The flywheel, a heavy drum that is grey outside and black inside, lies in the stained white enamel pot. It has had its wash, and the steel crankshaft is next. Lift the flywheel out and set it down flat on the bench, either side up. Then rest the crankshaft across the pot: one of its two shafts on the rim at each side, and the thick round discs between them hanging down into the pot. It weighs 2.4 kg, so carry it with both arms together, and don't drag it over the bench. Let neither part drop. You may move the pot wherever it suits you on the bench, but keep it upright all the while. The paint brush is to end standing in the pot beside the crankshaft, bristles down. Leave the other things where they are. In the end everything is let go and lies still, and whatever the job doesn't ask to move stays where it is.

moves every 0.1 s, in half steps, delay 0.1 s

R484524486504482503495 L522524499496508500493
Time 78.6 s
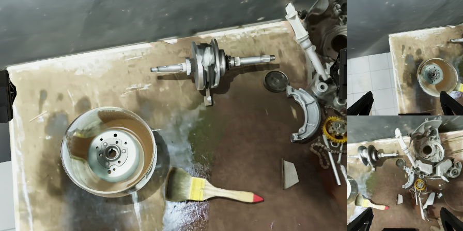C570 R564626313494589546600504506093 L430631304497588548600499508094

R469550474507466505495 L546548496492518501493
R444576454511442511488 L569576492488528501487
R429578448522426513491 L581582490490532503490
R419582449528416517487 L584582492493534505485
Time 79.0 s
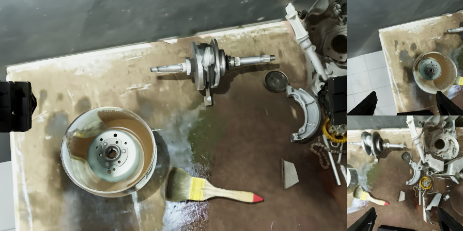C570 R559639305482589542596508525081 L440643302504591540600498494078

R414584452530410519491 L582582496495534505490
R412582454530406519487 L579584501495532505486
R412582452531404520491 L579586501495532505491
R411584448533404520487 L569584502495524505490
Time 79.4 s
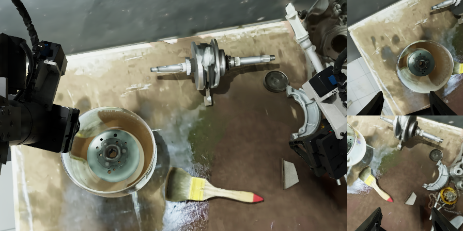C570 R550655295460584537580512558067 L453657300510594533597498476063

R411584444533406522491 L559584505495516505494
R417582446533412522488 L543588507493506505495
R422576451531416522492 L535594508489500505500
R433574460527430521493 L527586507491496505500
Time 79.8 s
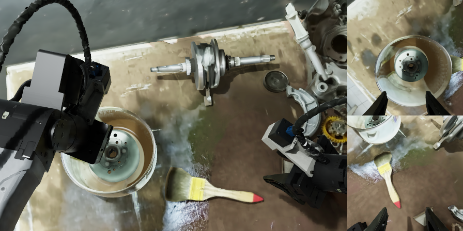C570 R540673285440577522548511587052 L463671299512596526593498464054

R442572467522444517500 L523578507493494505500
R453564475520460516500 L513548507497494504500
R462554482518468514500 L507524505500494504500
R473526495516480512500 L500506504
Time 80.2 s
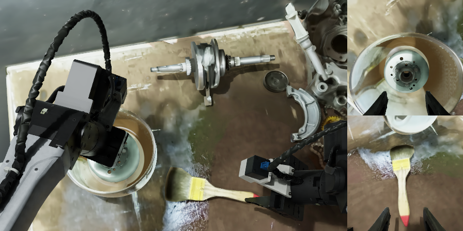C570 R533688278432572509520506598047 L467683300510597521594498465054

R480506498509486511500 L498504498
R484492500507492511500 L495504493
R485490494503494512500 L495506491
R487490490499496510500 L497504492
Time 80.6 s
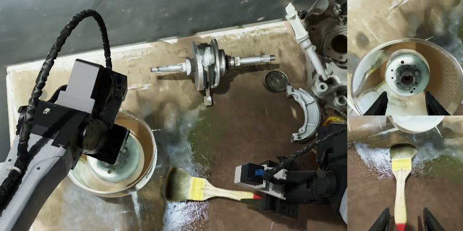C570 R532690280431571511516501599047 L467683300509597523594499466054

R486492486495496511500 L497502494
R488494485495496509500
R492496487495498507500
R494498487494498503500
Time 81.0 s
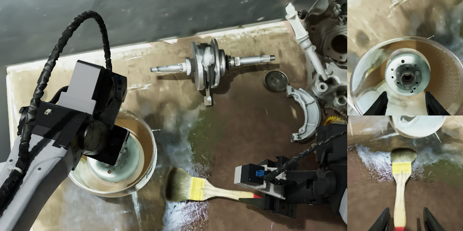C570 R531689279428569510514500599047 L466683300508597522594500466054

R499500490
R499500494
hold
hold
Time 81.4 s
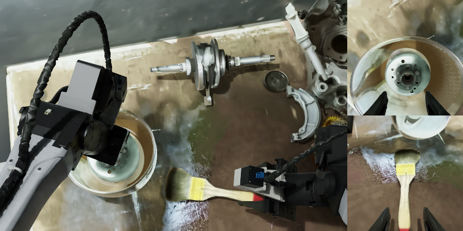C570 R530689278427568508514503599047 L466683300508597522594500466054

hold
hold
R494520501500502500500 L502520496
R486542500 L503540494498502498500
R482556502500504500500 L503554494
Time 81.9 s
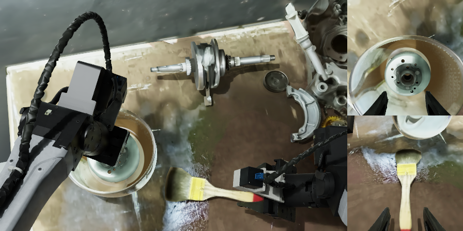C570 R529690277427568507513504599047 L466685299508597521594500466054

R484558514504506500500 L506554503
R491542527508508499500 L509544511506502497500
R496530533512508499500 L510534515506502497500
R501530528509508495500 L510524517506502497500
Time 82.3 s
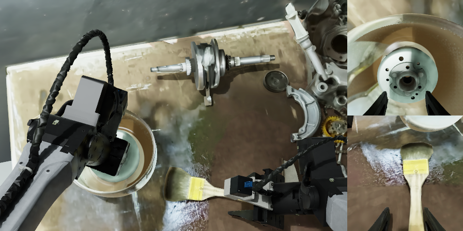C570 R526698274426567504512507599047 L465693297507598519594500466054

R503528524509506495500 L510522515506502497500
R505520522509504495500 L507524511
R507514521507504495500 L507526507
R506508519507504495500 L507518509
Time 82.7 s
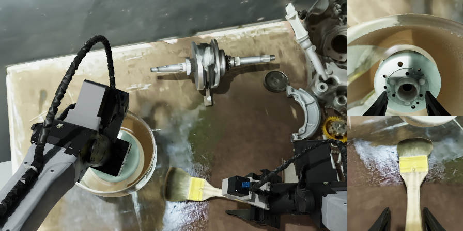C570 R526702275426567506514506599047 L466696298508597521594500466054

R508508515505504493500 L507512509
R508506513505504493500 L507508509
R507508511503504494500 L507508509
R507506509503504496500 L507508509
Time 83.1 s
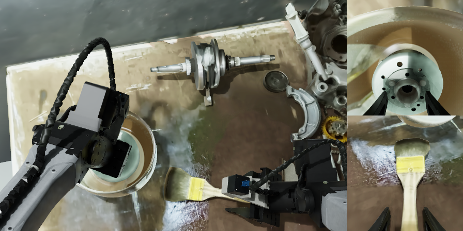C570 R526702277426567508514504599047 L466697297508598521594500466054

R507506507 L507508509
R504506502 L507508509
R504506500 L507508509
R504504500 L507508509
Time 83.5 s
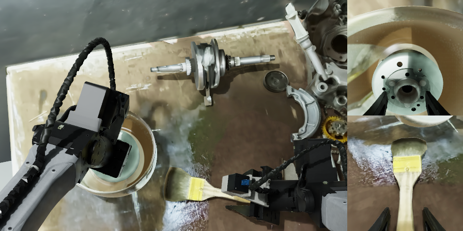C570 R526702278427567509515502599047 L466697297508598521594500466054

R504504500 L507508509
R502502498498500496487 L508500513502502498495
R500500500498500496487 L508494515502502498495
R500500500498500496460 L508496515502502498494
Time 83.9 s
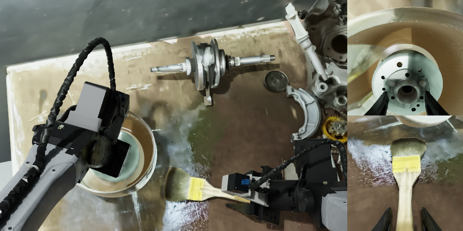C570 R526702278427567510515503599035 L466697298508597521594500466050

R500500498498500496465 L508498517
R500500498500500498480 L508500517
R502500498500500498480 L508502515
R502500498500500498480 L508504515
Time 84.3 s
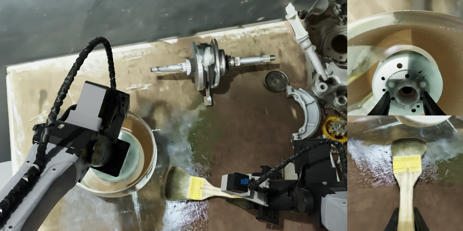C570 R526702278427568510515502599021 L466697298508597521594500466047

L508504513
L507504511
L507504511
L507504511
L507504511
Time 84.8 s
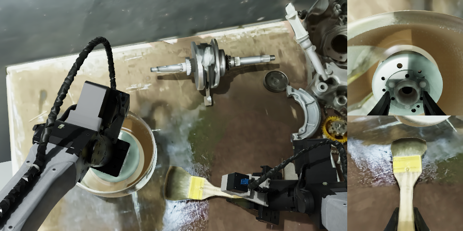C570 R526702278427568510516502599021 L466697298508597521594500466047

L505504511
L505504507
L502504504
L502504502
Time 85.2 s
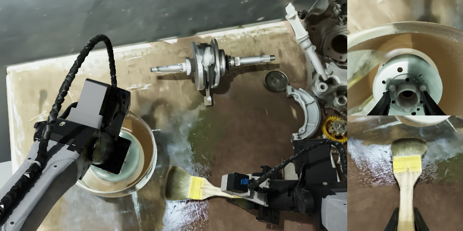C570 R526702278427568510516502599021 L466697299508597522594500466047

L502504502
L500502500498502500493
L500502500500502500493
L500502498498502500460
L500502496498502500460
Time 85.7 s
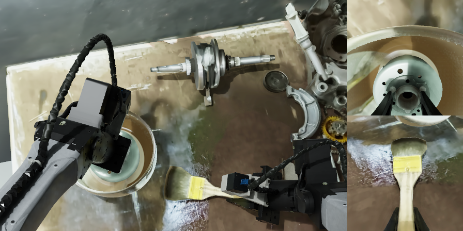C570 R526702278427568510516502599021 L467697300509597522594499466033

L496502497498500502468
L498502496498500502468
L498502496498500502468
R500476500 L501480506502500500490
R500452500 L504460518506500499490
R496418497497502494490 L504422518508502497490
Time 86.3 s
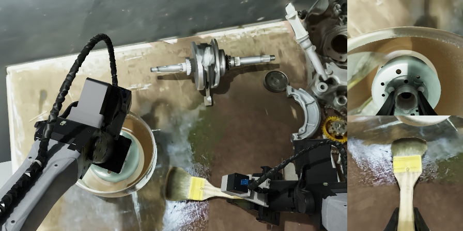C570 R527701277429570510516503599021 L467697300509597522594499466033

R488390497497506492490 L504384520510502497490
R478372487489516479490 L504348520516500496490
R476368471480528466490 L505324526523500493490
R479370462470540455490 L505326522527500493490
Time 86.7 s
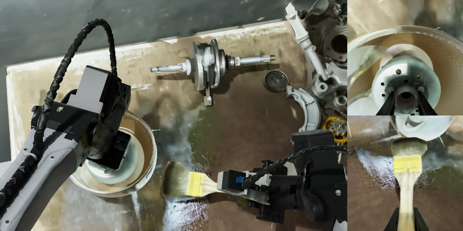C570 R523682276437577512515497599021 L467686299508598517594499466033

R490374465470552449490 L501338512523500493490
R499394478472556451490 L498382502517500494490
R504410485478556454490 L498418498514500496490
R512448499486546469490 L498440500516500496490
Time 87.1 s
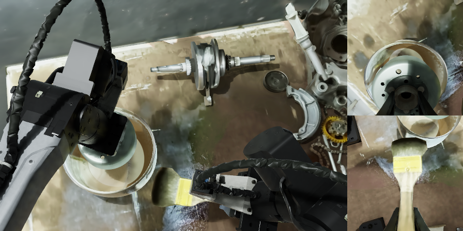C570 R519664270458590510525501597021 L467673301508598520594499466033

R511472505494534485490 L499442506518500496490
R509488509498524498490 L502440516521500493490
R495482511501514508490 L504440520523500493490
R484478514504508514490 L504442520523500493490
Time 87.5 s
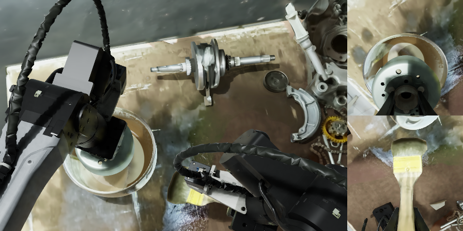C570 R522662268475596509539502592021 L467672299508598517594499466033

R479478513506506515490 L504454516519502494490
R478478515506504515490 L501474510512500497490
R479480513506502513490 L501496506
R483486510503500510490 L502506504
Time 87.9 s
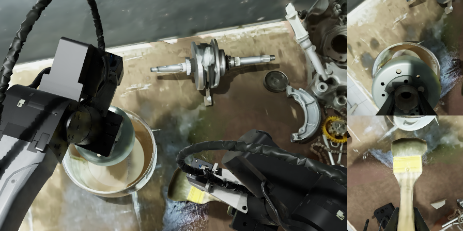C570 R521660270472595511542501591021 L467665301511596527594499465033

R486494504501498506490 L502506504
R492498501 L501506506
L500506504
L500506504
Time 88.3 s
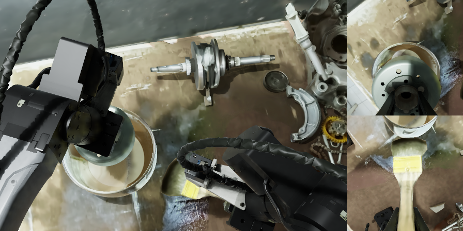C570 R519659270469594512542502591021 L467665301510596527594499465033

L502506504
L500506504
L500506504
L500506504
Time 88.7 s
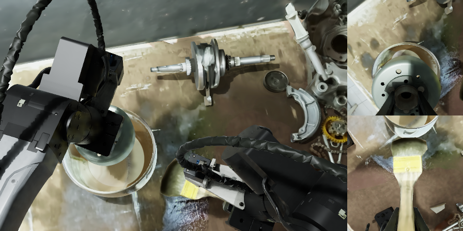C570 R519659270469594511541502591021 L468665301511596527594499465033

L500504502
hold
hold
hold
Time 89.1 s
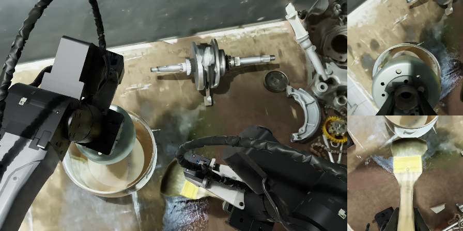C570 R519659270469594511541502591021 L468665302511596527594499465033

hold
L482500514498508500490
L464496533498516502490
L435492560496526502490
L419478580498536502490
R472496503497510494490 L411474593500544502490
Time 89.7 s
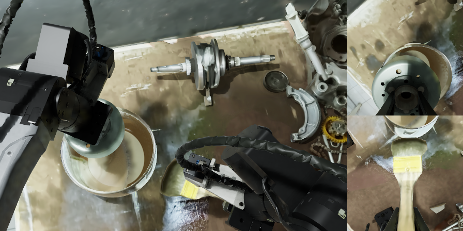C570 R519659270469594511541502591021 L458667309510597522592499460033

R442490507495520491490 L410480591498552500490
R411484515492532485490 L417504578494556501490
R398488520490542481490 L425526565490556499490
R398496526489552479490 L454560536492544497490
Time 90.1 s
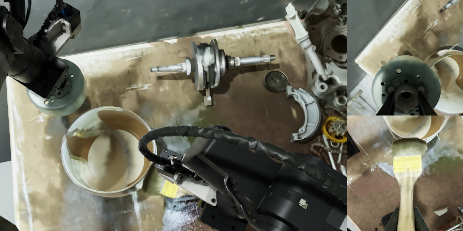C570 R505657271476597508547504588021 L440668328511597521582503443033

R406502525491556479490 L479582513493530493490
R425524527487552473490 L501598494495520491490
R441544525482546470490 L511610489495512489490
R459564525478538466490 L515604492495508489490
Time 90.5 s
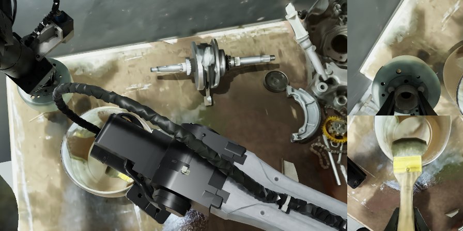C570 R486659277486599505565505576021 L435683330512598516575502434033

R468572520478534466490 L512590501499506490490
R478570515478528470490 L511558505503504492490
R481564512479526472490 L510536503505502491490
R497550504485520480490 L512526497501500490490
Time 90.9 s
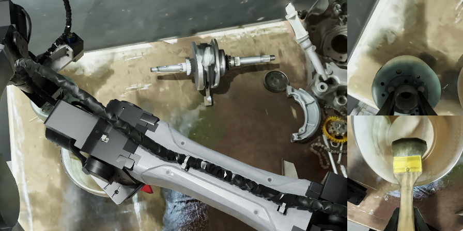C570 R478670282500600496574503567021 L435696331512598516574502433033

R508538497490514485490 L511526491499500490490
R519530490495508489490 L512528480493500489490
R521532489495506491490 L513532472489500491490
R521532489497504490490 L513530472489500491490
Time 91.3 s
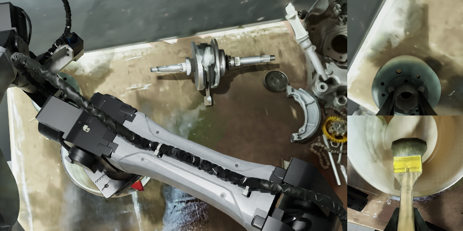C570 R476674282502600494577502564021 L435697333513597519574503433033

R521524491497504492490 L513530472489502491490
R517516494497504492490 L513530472489502493490
R517512494497504492490 L513530472489502493490
R517510494497504492490 L513530472489502493490
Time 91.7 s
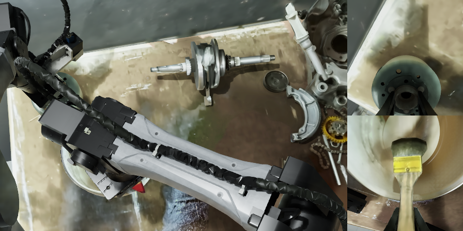C570 R477676282502600493577503563021 L435697333513597519574503433033

R519510494499504492490 L511530473489500493490
R517510494499504492490 L511530473487500495490
R516506496499502494490 L509528473488500497490
R508500497 L509528475488500497490
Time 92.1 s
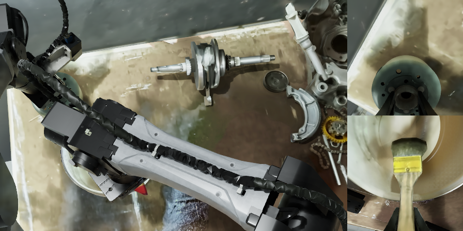C570 R478678281505600492578502562021 L435697333515597520574502433033

R506498499 L509528475488500497490
R506498499 L509528473488500497490
R506498499 L509528473488500497490
R506498499 L509528475488500497490
R506498499 L509528475487500495490
R506500499 L509528473488500497490
R506500499 L509528475488500497490
R504500500 L509528473487500495490
L509528475487500495490
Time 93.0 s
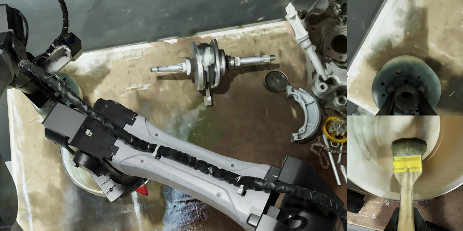C570 R478678281505600492578502562021 L435697333515597520574502433033

L509528473487500495490
R509498493 L508520481490500497520
R514498486 L505512487494500499520
R514498484 L503508492496500498518
R508498487 L502506486494500499500
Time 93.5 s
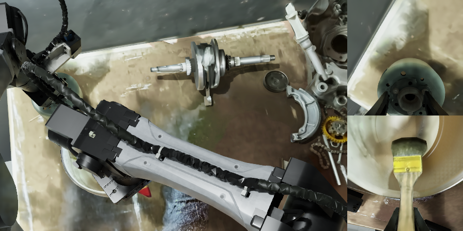C570 R481678280506599491579501562021 L434697336514596524574506433051

R501500492 L504506479490500499500
R495500495 L503504477490500497500
R494500497500500502530 L505504475488500497500
R492498497500500502530 L505504475488500497500
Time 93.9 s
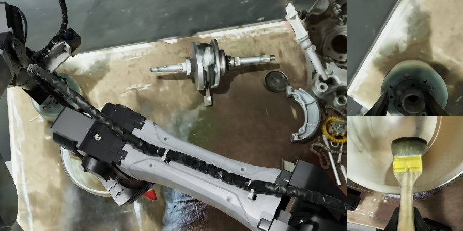C570 R482678279506599491579500561023 L434697336514596525574507433051

R492498497500498502525 L505504475488500497500
R490500497 L505504475488500497500
R488500499 L505506475488500497500
R488500499 L503504477490500499500
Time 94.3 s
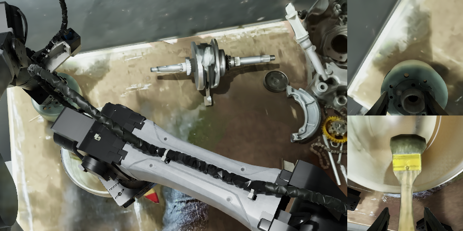C570 R482678279507599491579500561049 L434697336514596525574506433051

R490496499 L504504479490500499500
R490496501 L502502484492500499500
R490470501 L501502490
R492444503
